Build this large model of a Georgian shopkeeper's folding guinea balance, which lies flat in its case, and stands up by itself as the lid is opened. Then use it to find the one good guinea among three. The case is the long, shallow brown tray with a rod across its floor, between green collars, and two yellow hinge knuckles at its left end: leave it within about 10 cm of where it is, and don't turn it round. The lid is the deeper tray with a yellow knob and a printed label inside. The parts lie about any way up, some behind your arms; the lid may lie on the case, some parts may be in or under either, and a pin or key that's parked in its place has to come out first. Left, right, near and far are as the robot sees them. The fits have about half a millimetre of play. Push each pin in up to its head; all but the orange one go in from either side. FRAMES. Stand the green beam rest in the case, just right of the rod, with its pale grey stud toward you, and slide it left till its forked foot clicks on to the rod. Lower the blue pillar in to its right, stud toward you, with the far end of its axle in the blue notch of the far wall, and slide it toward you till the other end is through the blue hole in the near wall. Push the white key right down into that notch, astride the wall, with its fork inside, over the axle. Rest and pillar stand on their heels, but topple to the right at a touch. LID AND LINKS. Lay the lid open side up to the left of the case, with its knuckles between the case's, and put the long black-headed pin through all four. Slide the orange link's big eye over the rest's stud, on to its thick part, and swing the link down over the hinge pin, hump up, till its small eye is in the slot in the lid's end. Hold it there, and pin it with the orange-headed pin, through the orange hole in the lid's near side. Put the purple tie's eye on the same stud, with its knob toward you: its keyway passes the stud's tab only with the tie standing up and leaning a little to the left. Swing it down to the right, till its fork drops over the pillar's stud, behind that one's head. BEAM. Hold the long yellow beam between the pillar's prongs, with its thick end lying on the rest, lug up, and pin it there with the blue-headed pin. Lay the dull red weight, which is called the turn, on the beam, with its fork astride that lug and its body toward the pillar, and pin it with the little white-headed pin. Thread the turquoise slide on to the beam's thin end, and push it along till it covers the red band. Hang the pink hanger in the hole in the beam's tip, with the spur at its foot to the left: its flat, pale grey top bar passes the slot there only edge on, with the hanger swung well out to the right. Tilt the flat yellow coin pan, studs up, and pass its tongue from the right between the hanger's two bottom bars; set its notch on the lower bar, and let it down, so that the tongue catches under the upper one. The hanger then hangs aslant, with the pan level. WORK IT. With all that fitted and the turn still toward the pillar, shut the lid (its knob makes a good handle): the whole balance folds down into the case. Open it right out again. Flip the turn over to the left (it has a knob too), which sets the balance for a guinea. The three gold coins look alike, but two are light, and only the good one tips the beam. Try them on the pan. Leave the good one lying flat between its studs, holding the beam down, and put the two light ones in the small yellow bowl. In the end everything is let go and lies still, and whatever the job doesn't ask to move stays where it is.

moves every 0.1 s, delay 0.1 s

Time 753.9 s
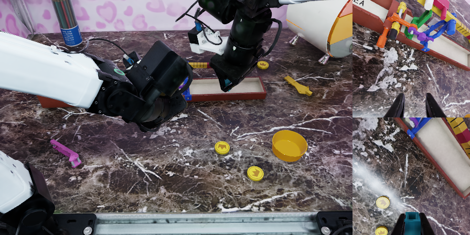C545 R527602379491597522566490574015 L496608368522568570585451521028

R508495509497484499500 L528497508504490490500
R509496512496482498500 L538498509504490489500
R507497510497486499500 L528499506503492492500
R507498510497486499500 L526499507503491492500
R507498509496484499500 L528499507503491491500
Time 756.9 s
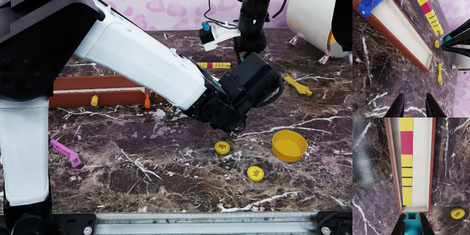C545 R539610406496600502505498600015 L531608374525556579560427533028

R498499498
R498500499
R499501499
R500502499
hold
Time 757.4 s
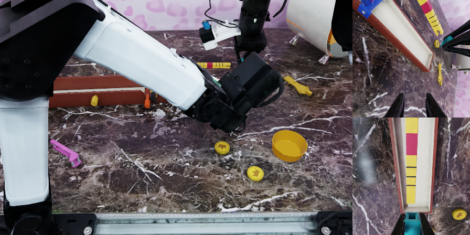C545 R539610406495600500505500600015 L531608374525556579560427533028

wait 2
R497500499
R494499499500500499500
R494499499
R494499499
R493499498
R492498497500500498500
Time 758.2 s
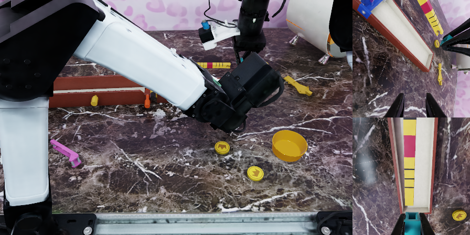C545 R538610406495600500505500600015 L531608374525556579560427533028

R491498498
R492498497
R493498497500501497500
R496498498500502497500
R497499499501502497500
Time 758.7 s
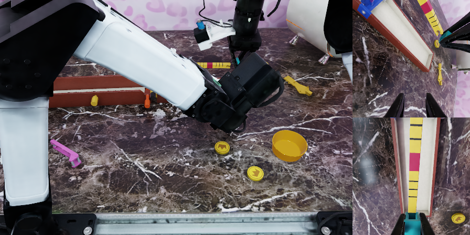C545 R535609406495600500503501600015 L531608374525556579560427533028

R500499499501502497500
R500500499
hold
hold
hold
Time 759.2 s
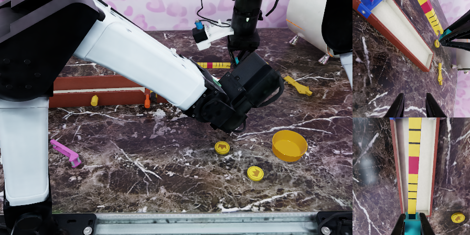C545 R535609406497600500504500600015 L531608374525556579560427533028

hold
R500499500
R499499500
R497499500
R496499500
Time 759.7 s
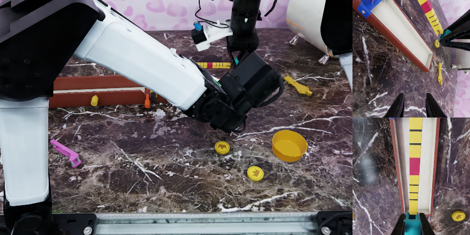C545 R535609405498600500505500600015 L531608374525556579560427533028

R495499501
R495500501
R497501501
hold
hold
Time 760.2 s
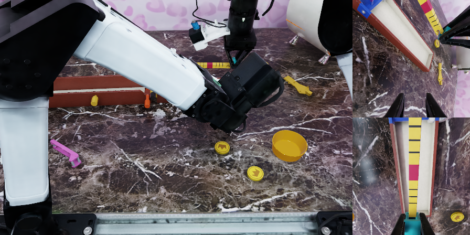C545 R533609405498600501505500600015 L531608374525556579560427533028

R499502500
R499503500
R499504500
R499506500
R499507500
R500507501500500504500
R501506502500500507500
R500504502500500510500
R497497501501499513500
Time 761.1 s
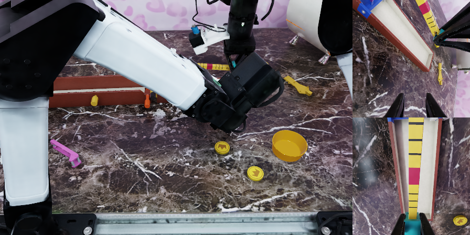C545 R534613405497600499506501600015 L531608374525556579560427533028

R496492501502499514500
R494487501504498516500
R494485501504498516500
R494486501504498516500
R494487501503497515500
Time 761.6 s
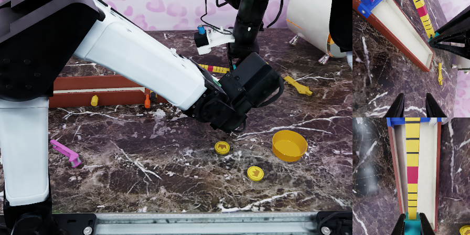C545 R534615405485599499508502600015 L531608374525556579560427533028

R494487501503497515500
R494487501504497515500
R494487501504498516500
R494486502504498516500
R493486501504497516500
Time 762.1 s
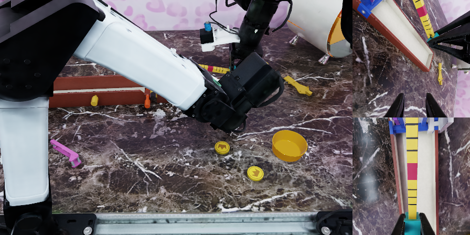C545 R533615405473596499508503600015 L531608374525556579560427533028

R493486501504497516500
R493486501505497516500
R493485502505498516500
R493484501505498516500
R493484501505497515500
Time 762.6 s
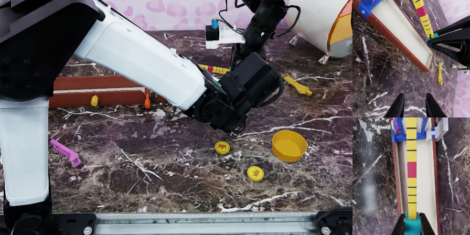C545 R533616405461592500509504600015 L531608374525556579560427533028

R493484502505497514500
R491485501505497512500
R490485500505497511500
R491485500505497508500
R492484501505498507500
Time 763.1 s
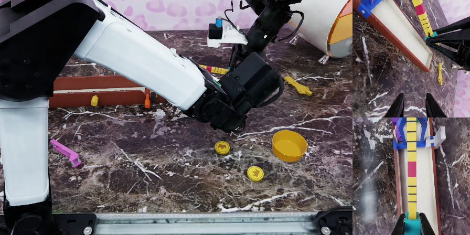C545 R531616405454589500508504600015 L531608374525556579560427533028

R493484501504498506500
R494484501504498506500
R495484501504498506500
R495484501504498506500
R495484501504498506500
R495484501504498506500
R496486501504498505500
R497490501503499504500
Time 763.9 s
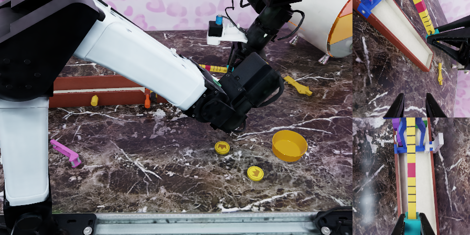C545 R530613405451587502507502600015 L531608374525556579560427533028

R499496500
R500502500
R501504500
R501504500
R501504500
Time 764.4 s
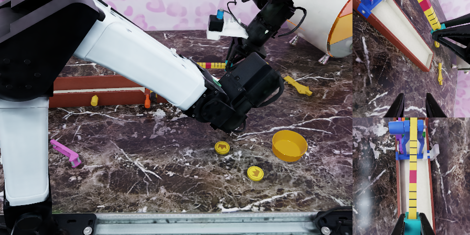C545 R529611405448585503506500600015 L531608374525556579560427533028

R501504499
R501503500
R501503500
R501503500
R501503500
R501502500
R499502500500500499508
R496502500
R495502501501500500500
R493502501
R490502501
R487502500501501500500
R485502501
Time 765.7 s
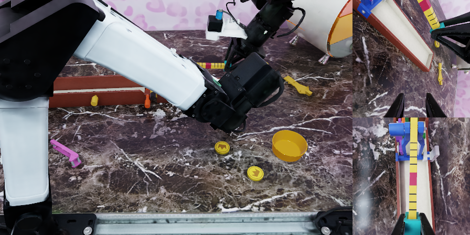C545 R527611405448585504505499600015 L531608374525556579560427533028

R485503501
R485503501
R484503502
R483503503
R484502504
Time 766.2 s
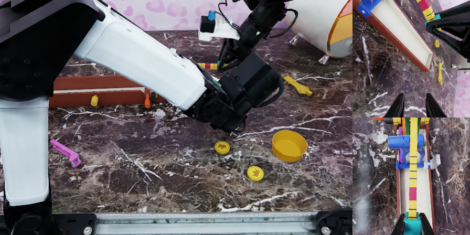C545 R523611405448585504505498600015 L531608374525556579560427533028

R487501503
R488501503
R488501503
R487501503
R488501503
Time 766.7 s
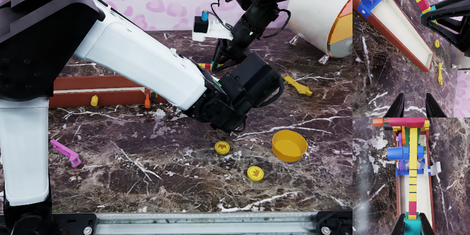C545 R520611405448585504506499600015 L531608374525556579560427533028

R490501503
R490501503
R492501503
R493501503
R495501502
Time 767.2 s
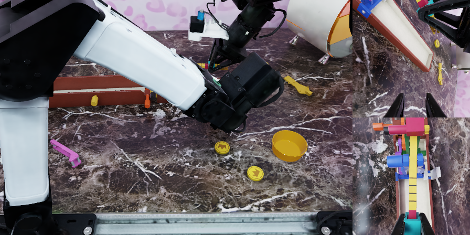C545 R518611405448585504506499600015 L531608374525556579560427533028

R495501502
R495501503
R495502502
R496502502
R498502501
hold
